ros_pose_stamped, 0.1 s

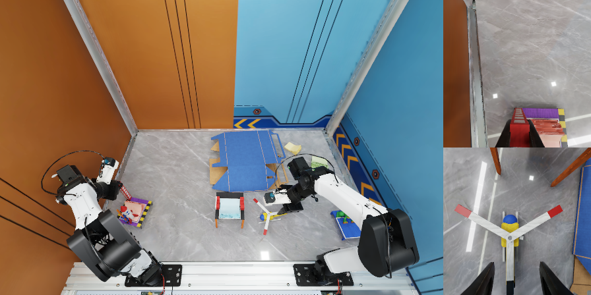R 223 -167 91, -2 44 -90, 98 18 7, 52. L 289 473 155, 63 -13 -76, -22 -98 -1, 16. Camera -135 49 875, 65 1 -76, 0 -100 -1
right_pose: {position: {x: 0.2227, y: -0.1668, z: 0.0914}, orientation: {x: -0.620, y: -0.752, z: -0.168, w: 0.150}}
right_gripper: {position: 0.0518}
left_pose: {position: {x: 0.2891, y: 0.4734, z: 0.1550}, orientation: {x: 0.933, y: -0.104, z: 0.343, w: 0.033}}
left_gripper: {position: 0.0160}

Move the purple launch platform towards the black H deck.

right_pose: {position: {x: 0.2137, y: -0.1610, z: 0.0839}, orientation: {x: -0.617, y: -0.745, z: -0.167, w: 0.190}}
right_gripper: {position: 0.0510}
left_pose: {position: {x: 0.2872, y: 0.4722, z: 0.1526}, orientation: {x: 0.935, y: -0.103, z: 0.338, w: 0.036}}
left_gripper: {position: 0.0015}
